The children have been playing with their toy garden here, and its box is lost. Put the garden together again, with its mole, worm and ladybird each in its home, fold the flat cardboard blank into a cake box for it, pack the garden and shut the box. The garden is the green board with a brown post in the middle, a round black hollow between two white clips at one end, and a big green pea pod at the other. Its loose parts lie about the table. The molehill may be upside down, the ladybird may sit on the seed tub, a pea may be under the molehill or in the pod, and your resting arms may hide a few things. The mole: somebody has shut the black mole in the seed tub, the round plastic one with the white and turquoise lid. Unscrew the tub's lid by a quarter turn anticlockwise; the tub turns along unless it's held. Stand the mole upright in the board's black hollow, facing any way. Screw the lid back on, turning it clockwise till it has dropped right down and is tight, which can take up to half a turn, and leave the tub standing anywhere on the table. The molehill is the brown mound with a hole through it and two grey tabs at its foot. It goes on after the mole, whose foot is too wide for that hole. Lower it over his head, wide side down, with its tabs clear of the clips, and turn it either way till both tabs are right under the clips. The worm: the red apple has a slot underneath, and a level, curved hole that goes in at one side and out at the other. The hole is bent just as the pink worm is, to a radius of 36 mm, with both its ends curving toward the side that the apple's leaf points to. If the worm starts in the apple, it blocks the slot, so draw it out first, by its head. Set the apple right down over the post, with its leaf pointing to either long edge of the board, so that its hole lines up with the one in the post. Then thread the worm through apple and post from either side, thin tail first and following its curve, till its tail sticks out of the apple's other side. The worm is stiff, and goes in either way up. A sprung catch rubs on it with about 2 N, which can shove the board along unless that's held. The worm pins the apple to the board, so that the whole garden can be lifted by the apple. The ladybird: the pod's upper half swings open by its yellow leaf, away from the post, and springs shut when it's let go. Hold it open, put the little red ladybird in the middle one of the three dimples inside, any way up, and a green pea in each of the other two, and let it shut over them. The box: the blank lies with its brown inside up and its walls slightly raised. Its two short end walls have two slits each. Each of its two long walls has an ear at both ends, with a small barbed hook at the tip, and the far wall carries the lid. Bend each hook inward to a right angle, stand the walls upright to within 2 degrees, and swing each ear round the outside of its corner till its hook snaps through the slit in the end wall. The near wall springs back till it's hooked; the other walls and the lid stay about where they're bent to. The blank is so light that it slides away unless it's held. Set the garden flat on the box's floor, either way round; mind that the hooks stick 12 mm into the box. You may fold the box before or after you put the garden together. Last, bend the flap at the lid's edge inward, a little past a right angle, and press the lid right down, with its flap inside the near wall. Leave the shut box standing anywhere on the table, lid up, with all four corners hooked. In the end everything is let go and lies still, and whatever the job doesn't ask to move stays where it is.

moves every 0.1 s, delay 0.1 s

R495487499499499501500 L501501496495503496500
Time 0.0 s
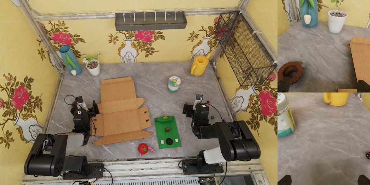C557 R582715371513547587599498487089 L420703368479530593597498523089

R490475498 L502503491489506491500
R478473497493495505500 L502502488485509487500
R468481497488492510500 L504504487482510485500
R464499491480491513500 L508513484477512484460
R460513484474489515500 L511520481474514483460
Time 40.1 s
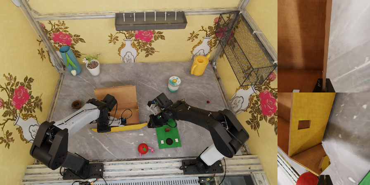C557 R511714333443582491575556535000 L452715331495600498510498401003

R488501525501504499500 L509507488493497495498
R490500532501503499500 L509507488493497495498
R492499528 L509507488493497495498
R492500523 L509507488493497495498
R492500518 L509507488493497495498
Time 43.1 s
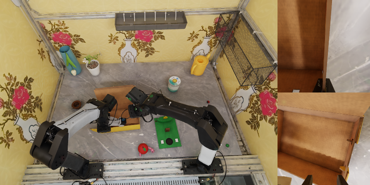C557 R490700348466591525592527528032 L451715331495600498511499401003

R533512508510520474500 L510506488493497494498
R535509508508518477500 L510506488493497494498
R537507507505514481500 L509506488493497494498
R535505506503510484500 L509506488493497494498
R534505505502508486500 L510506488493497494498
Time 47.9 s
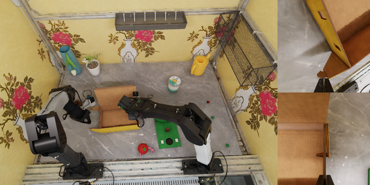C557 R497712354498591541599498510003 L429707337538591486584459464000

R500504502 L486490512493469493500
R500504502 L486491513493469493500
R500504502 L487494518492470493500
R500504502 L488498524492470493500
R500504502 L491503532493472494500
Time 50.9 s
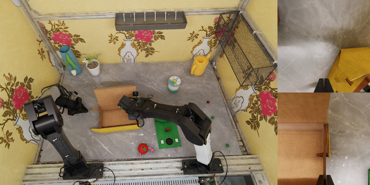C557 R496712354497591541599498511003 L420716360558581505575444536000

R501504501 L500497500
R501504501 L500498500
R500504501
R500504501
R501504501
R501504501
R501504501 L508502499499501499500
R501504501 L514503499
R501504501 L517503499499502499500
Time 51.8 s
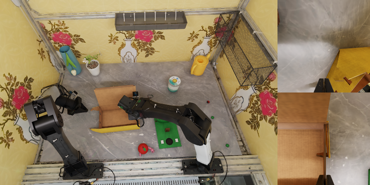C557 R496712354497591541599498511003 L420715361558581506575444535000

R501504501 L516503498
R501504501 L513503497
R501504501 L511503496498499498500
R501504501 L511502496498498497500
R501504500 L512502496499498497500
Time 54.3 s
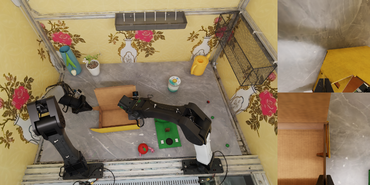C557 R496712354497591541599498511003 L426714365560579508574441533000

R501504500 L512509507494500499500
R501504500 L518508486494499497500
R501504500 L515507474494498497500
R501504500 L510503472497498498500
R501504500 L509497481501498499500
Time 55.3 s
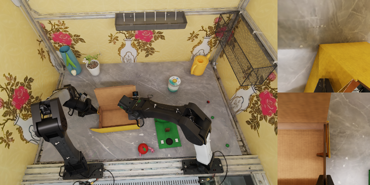C557 R496712354497591541599498511003 L436716358564577506571439535000

R501504500 L516498498
R501504500 L517498498
R501504500 L513498497
R500504499 L511498496
R500504498 L511498495498501498500
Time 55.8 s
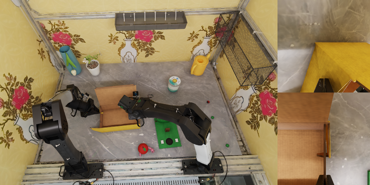C557 R497712355498591542599498510003 L439716359563578508571439536000

R499504498 L510498495498502498500
R499504498 L510498495498502497500
R500504498 L510498495498502497500
R499504498 L495499492498503499500
R499504498 L480499489498503501500
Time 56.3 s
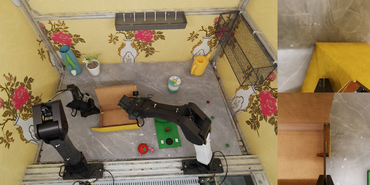C557 R497712355498591542599497510003 L439716359562578508571440536000

R498504497 L479499489498502501500
R498504497 L467500486500504503500
R499504498 L455501486504505506500
R498504498 L450502486506506508500
R498504497 L455504478510512509500
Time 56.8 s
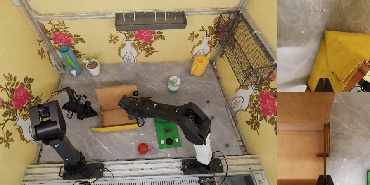C557 R497712355498591542599497510003 L434715353565576504571438534000

R498504497 L463504469513518510500
R498504498 L471505462515521510500
R499504497 L476504462515521509500
R498504497 L479505471512519508500
R499504497 L481506476511517508500
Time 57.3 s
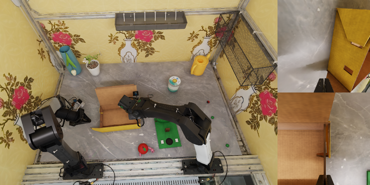C557 R497712355498591542599497510003 L427715342563578506577437511000

R498504497 L482507479509514507500
R499504497 L482506479507512507500
R498504497 L482505483506510507500
R499504497 L483505485505509507500
R499504498 L484505486503507506500
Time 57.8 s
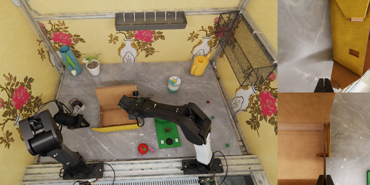C557 R497712355498591542599497510003 L426715336562578506578438491000

R498504497 L484505486503506506500
R498504497 L483505486502505506500
R498504498 L484505485502505506500
R498504498 L484504488501504506500
R498504498 L485504490500503506500
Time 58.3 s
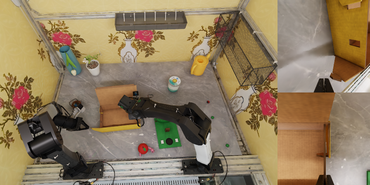C557 R497712355498591542599497510003 L426715333562578506578440482000

R498504498 L485504492499502506500
R498504497 L486505492498501505500
R498504497 L486505493498501505500
R499504497 L486505493498500505500
R498504498 L488504494498500505500
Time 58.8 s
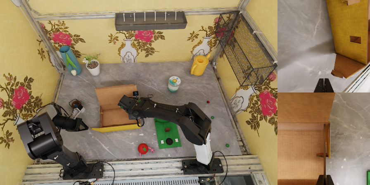C557 R497712355498591542599497510003 L425716332561579506578441481000

R498504497 L492503495498501503500
R498504497 L496502497
R499504497 L498501499
R499504497
R498504497
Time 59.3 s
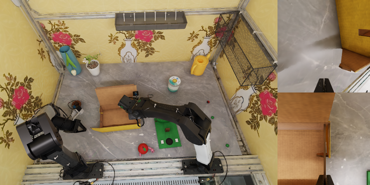C557 R497712355498591542599497510003 L422717330558581504580443481000

R498504497
R499504497
R499504497
R498504497
R498504497
R499504497
R499504497
R499504497
R498504497
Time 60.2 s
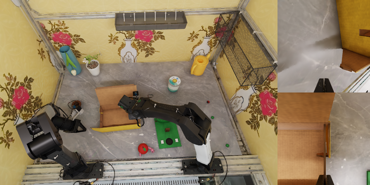C557 R497712355498591542599497510003 L422717331558581504580443481000

R499504497
R498504497 L510498503
R498504497 L517498505
R499504498 L522497506
R499504497 L520497506
R498504497 L516498506
R498504497 L514499506502498501500
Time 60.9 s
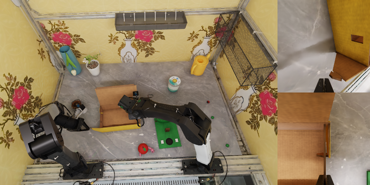C557 R497712355498591542599497510003 L427716332559581501580443481000

R498504497 L513500505
R499504497 L513499505
R498504497 L513499503
R498504497 L514499503
R499504497 L513499503
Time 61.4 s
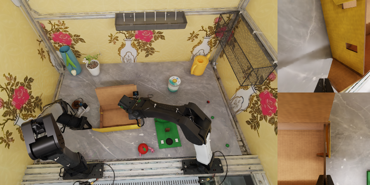C557 R497712355498591542599497510003 L430716334557582502581444482000

R498504497 L510499502
R499504497 L507499502503499499500
R499504497 L505499501503499499500
R498504497 L505499501503499499500
R498504497 L504499501503499499500
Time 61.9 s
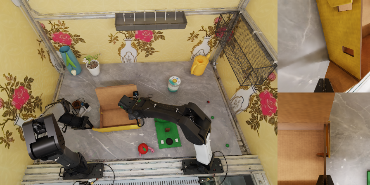C557 R497712355498591542599497510003 L432716334558582502581443482000

R499504497 L505499501503500499500
R498504497 L504498501
R498504497 L503499501
R499504497 L502499500
R499504497
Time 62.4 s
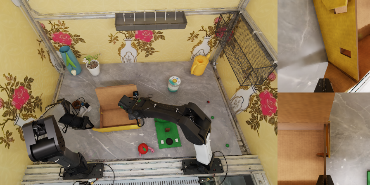C557 R497712355498591542599497510003 L433716335558581504580444481000

R498504497
R499504497
R498504497
R499504497 L489500495
R498504497 L477500490
R498504497 L486500477
R499504497 L499501466
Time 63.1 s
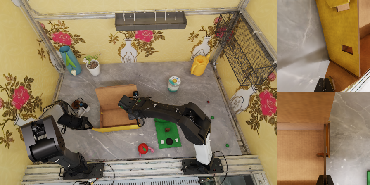C557 R497712355498591542599497510003 L430716334559581506580443482000

R499504497 L511502462499503501500
R499504497 L514500484499503502500
R499504497 L514500508499502502500
R499504497 L512502523
R498504497 L505501532
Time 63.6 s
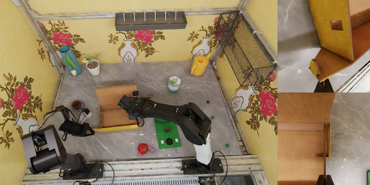C557 R497712355498591542599497510003 L436716326559580503579443480000

R498504497 L502501534500497502500
R499504497 L503500533501497502500
R499504497 L507501528502498502500
R498504497 L508501525502498501500
R499504497 L505501521503498501500
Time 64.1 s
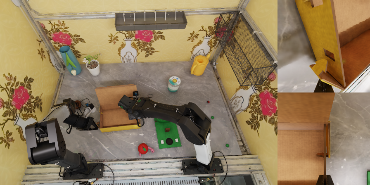C557 R497712355498591542599497510003 L440716333559581501580443481000

R498504497 L505500519503498501500
R498504497 L506500518504498500500
R499504497 L508500517504499500500
R499504497 L508499516504500500500
R498504497 L509498515504499499500
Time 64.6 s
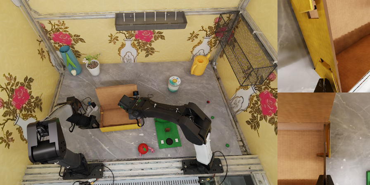C557 R497712355499591542599497510003 L442716335557582501581444483000

R498504496 L511498514504500498500
R497504496 L511497513504500498500
R496504495497499502499 L510497511504501498500
R496504495497500502499 L508496510503501497500
R496503494497500503499 L507496509503501497500
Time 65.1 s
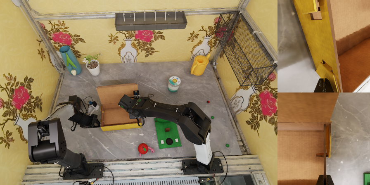C557 R498712357500590543599495510003 L443717337555583503582446484000

R495504493497499503499 L507496509503501497500
R495504493497499503499 L507496509503502497500
R495504493497499503499 L507496509504502497500
R495504494497500503499 L507496509504502497500
R495504494497500503499 L507496508503501497500
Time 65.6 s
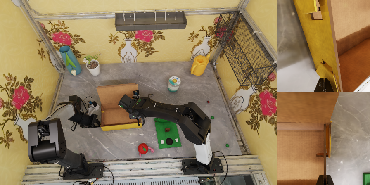C557 R498712357500590543599495510003 L443717337555583503583446484000

R495504494497500503499 L506496508503501497500
R495504493497500503499 L506496507503501497500
R494504493497500503499 L505496506502501496500
R494504492497499503499 L505496506502501497500
R494504492497499503499 L504497505502501497500
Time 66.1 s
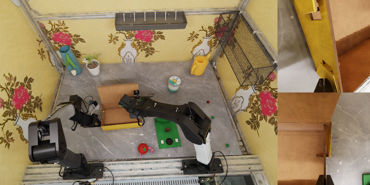C557 R499712357501590544599494509003 L443717338555583503583446483000

R493504492496499503499 L504497503502500497500
R493504491496499503499 L503498502501500497500
R493503491496499504499 L503498501501500497500
R492503491496499504499 L503498501
R492503490496499504499 L502499500
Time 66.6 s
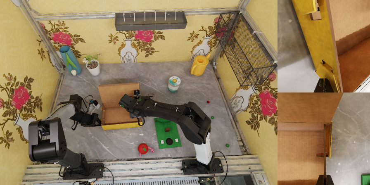C557 R499712358502590544599494509003 L444716339556583504582445482000

R491504490496499504499 L502499500
R491503490496499504499
R491504490496499504499
R491504490496498504499
R491504490496498504499
R491504490496498504499
R491504490496498504499
R491504489496498504499
R491504489496498504499
R490504489496498504499 L487491501
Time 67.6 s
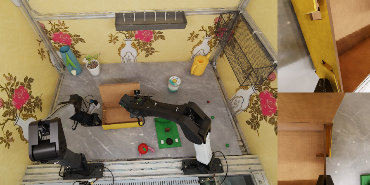C557 R500712358502590544599493508003 L444716339557582505581445482000

R490504489496498504499 L474483503
R490503489496498504499 L465472506502503503500
R490504489496498504499 L457470503503505510500
R490504489496498504499 L464476494503510518500
R490503489496498504499 L471480489503512523500
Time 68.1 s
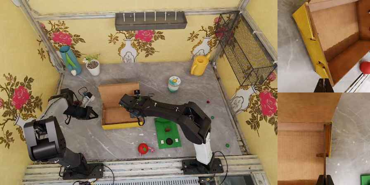C557 R500712358502590544599493508003 L439704347562577513577442473000

R490503489496498504499 L476483487504514527540
R490503489496498504499 L476481490507514530540
R490504489496498504499 L475481493509513532529
R490504489496498504499 L473482495509512533505
R490504489496498504499 L471483497510511534500
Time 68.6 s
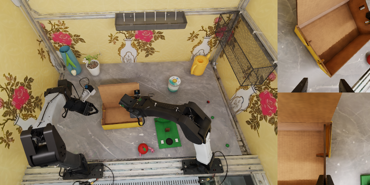C557 R500712358502590544599493508003 L439692349552584516578461450042

R490504489496498504499 L470482499511510534500
R490504489496498504499 L468481500512509534500
R490503489496498504499 L467479502513508534500
R490504489496498504499 L466479504514508534500
R490504489496498504499 L465480506514507534500
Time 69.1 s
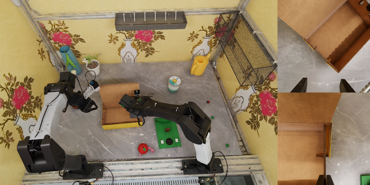C557 R500712358502590544599493508003 L440681351537590525572489431043

R490504490496498504499 L465482508515507534500
R490503489496498504499 L464484510516506534500
R490503489496498504499 L464486514517506534500
R490503489496498504499 L464486518519506533500
R490503489496498504499 L465488523521506533500
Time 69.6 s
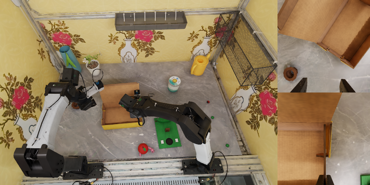C557 R500712358502590544599493508003 L440675354523591535556517419043

R490503489496498504499 L465490525522505532500
R490504489496498504499 L465494525522505532500
R491504489496498504499 L465498526521504532500
R490503489496498504499 L465498526521503531500
R490504489496498504499 L466496525520501528500
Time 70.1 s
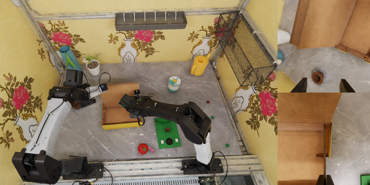C557 R500712358502590544599493508003 L439674361513585551533545417043

R490504489496498504499 L466493523519499526500
R490503489496498504499 L466491518515495521500
R490504489496498504499 L467491516514494520500
R491504489496498504499 L467492515514493520500
R490504489496498504499 L468494514514494520500
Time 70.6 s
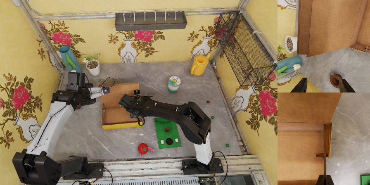C557 R500712358502590544599493508003 L438674366509578562515560422043

R490503489496498504499 L468494515514494520500
R490503489496498504499 L468493513512492518500
R490503489496498504499 L468492510510490515500
R490503489496498504499 L468492507508488513500
R490503489496498504499 L468493504507487512500
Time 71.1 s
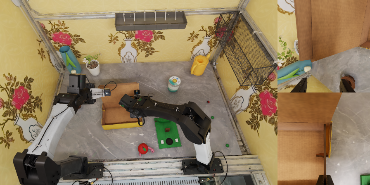C557 R500712358502590544599493508003 L438674369508573568504568427043

R490504489496498504499 L467494503506486511500
R490503489496498504499 L467495502505486511500
R490504489496498504499 L470495503504486510500
R490504489496498504499 L473497503503488509500
R490504489496498504499 L476499502502489508500
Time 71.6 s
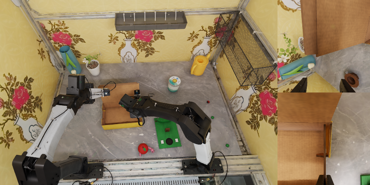C557 R500712358502590544599493508003 L436673370504570571503571430043

R490503489496498504499 L480500501501491507500
R490503489496498504499 L485499501501493506500
R490504489496498504499 L490499501501495504500
R490504489496498504499 L494499500500496502500
R490503489496498504499 L497500500
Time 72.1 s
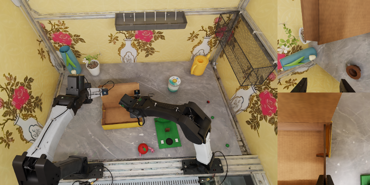C557 R500712358502590544599493508003 L432673370495569572504572431043

R490503489496498504499
R490504489496498504499
R490504489496498504499
R491504489496498504499
R490504489496498504499 L512501502496501499500
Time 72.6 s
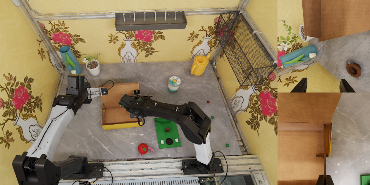C557 R500712358502590544599493508003 L431673370493569572505572431043

R490503489496498504499 L521501505493501499500
R490503489496498504499 L531502508489501500500
R490504489496498504499 L536504509487501500500
R490504489496498504499 L532506506486500500500
R490504489496498504499 L526508502487499500500
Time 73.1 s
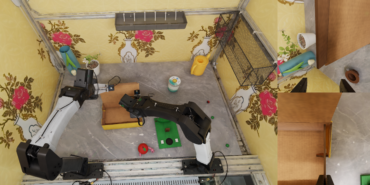C557 R500712358502590544599493508003 L440672374495575566504566425043

R490504489496498504499 L518508499489499501500
R490504489496498504499 L513507497491499501500
R490503489496498504499 L507506496493499501500
R490504489496498504499 L504505497495500501500
R490504489496498504499 L502504497496500501500
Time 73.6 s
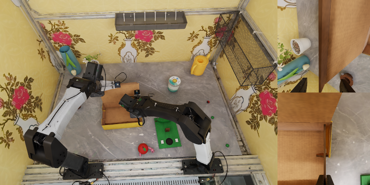C557 R500712358502590544599493508003 L446673376495581559506559420043

R490503489496498504499 L503503499497501501500
R490504489496498504499 L503503499498501501494
R491503489496498504499 L503503500498501501494
R490504489496498504499 L503503500498501501488
R490504489496498504499 L502502500499501501488
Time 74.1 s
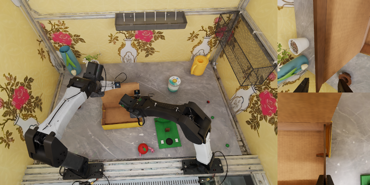C557 R500712358502590544599493508003 L446674375495582557506558419036

R490504489496498504499 L501500500500501501488
R490503489496498504499 L500500499500500501488
R490504489496498504499 L500500499500500500488
R491504489496498504499 L500499500500500500489
R490504489496498504499 L500500499500500500491
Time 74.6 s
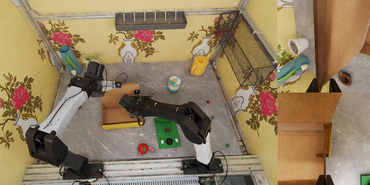C557 R500712358502590544599493508003 L447674375494582557505558418013

R490504489496498504499 L500501498499500500493
R490503489496498504499 L500502498499501500495
R490504489496498504499
R490504489496498504499
R491504489496498504499
